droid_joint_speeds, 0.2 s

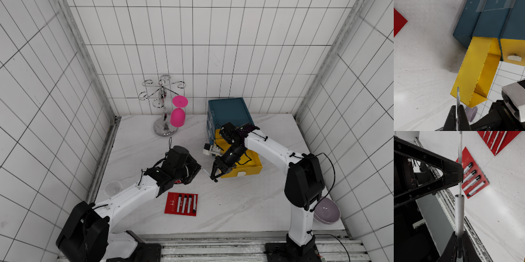R joints 32 113 97 -75 -45 -9, 251 -5 169, -40 59 -71, 49 -52 -70, 9. L joints -35 75 47 -11 9 -83, 296 56 171, 52 -58 -63, 43 -46 78, 2. Camera -125 73 906, 64 -1 -77, -1 -100 1

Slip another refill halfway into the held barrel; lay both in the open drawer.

[0.00, 0.00, 0.00, 0.00, 0.00, 0.00, 1.00, 0.00, 0.01, 0.01, 0.00, 0.00, 0.00, 1.00]
